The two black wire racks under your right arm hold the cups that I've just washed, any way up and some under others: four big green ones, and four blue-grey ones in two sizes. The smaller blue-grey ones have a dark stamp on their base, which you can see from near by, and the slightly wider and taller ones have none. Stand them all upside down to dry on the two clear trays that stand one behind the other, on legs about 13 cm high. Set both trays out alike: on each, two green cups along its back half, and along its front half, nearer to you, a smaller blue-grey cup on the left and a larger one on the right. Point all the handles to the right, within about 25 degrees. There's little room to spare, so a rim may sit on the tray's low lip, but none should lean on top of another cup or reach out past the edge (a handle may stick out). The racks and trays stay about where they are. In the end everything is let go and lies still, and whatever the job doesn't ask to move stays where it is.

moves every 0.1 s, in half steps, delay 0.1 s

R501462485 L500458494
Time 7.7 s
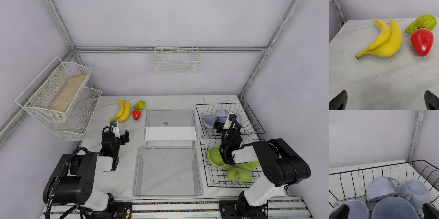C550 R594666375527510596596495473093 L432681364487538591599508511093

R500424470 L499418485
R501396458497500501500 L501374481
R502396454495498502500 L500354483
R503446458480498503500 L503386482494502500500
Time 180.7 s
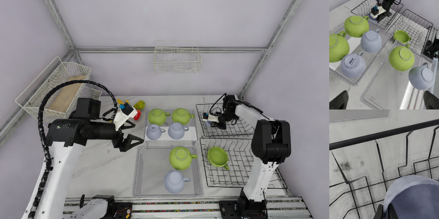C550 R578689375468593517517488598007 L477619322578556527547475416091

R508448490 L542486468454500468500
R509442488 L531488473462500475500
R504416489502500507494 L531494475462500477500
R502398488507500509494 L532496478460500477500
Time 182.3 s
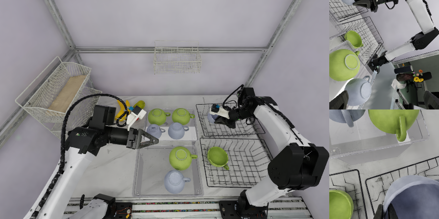C550 R570654359448582524523487596007 L493615312596529501526416453091

R445408448514504537494 L522488487477500481500
R440408448516502538494 L522484487479500482500
R440408450520502539494 L521484491481502482500
R442408451520502539494 L521486491481502482500
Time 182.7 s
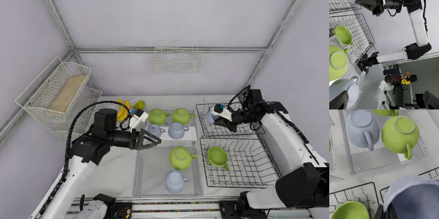C550 R563642349437572529529487595007 L497615309598519498518408466091

R442408451521502542494 L518486492483500483500
R442406451523502543494 L519486490483500483500
R442410451523502543494 L517482489485500484500
R440408450523502543494 L519482490485500484500
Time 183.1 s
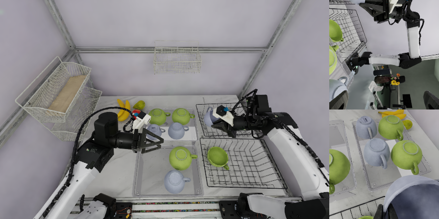C550 R556635341429562533533487594007 L499615308599513496512404476091

R440408450524504545494 L519482490485498484500
R443410453525504543494 L519484490485498484500
R443412451526504546494 L518482492483496483500
R443408453528504546494 L518480496482492480500
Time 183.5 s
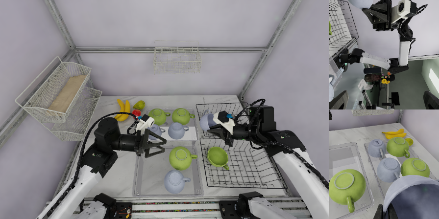C550 R548628331421548538537488592007 L502614306600506493505401486091

R449412460526506544494 L518480498482490480500
R453412461528510545494 L512480502489490483500
R454410462530514545494 L504480506498490489500
R461416468531514543494 L501484509501490492500
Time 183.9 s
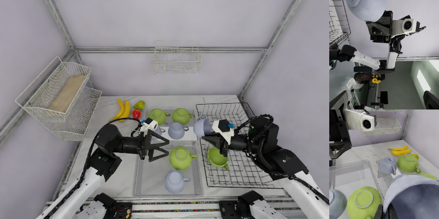C550 R539623320414533538537491592007 L505614304600499491499400498091

R463410467531518548494 L499492508502490494500
R462408469532522552494 L499494508502490494500
R474412478529522547494 L499496508504490495500
R477406476531524554494 L500498506504490495500
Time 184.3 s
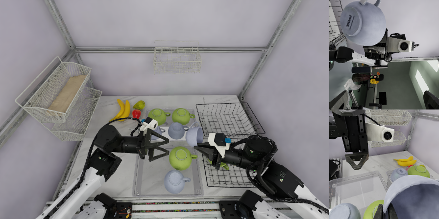C550 R528622308409519538537491593007 L505612304600497492497400498091

R482400480532528559494 L500498506503492497500
R488404485529526555494 L500500506503492497500
R494402487526526557494 L502500507503492497500
R505396498525528560494 L502500507503492497500
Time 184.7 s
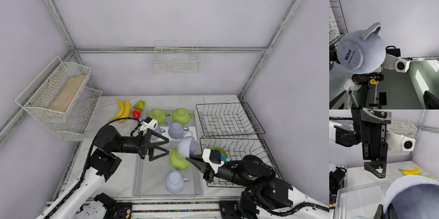C550 R521622300408507539538487591007 L505612304600497492496400498091

R502402490523524560494 L500500506503492497500
R509408493518520554494 L500500506503492497500
R516404502517522551494 L502500507503492497500
R521404501515520551494 L502500507503492497500
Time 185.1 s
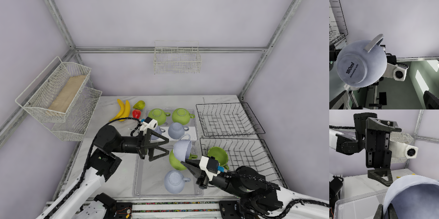C550 R516622296410496544544487589007 L505612304600497492496400498091

R520410497514516548494 L502500507503492497500
R521414495513512545494 L501500509503492497500
R520418497511512545494 L500500506503492497500
R521422495512512543494 L500500506503492497500
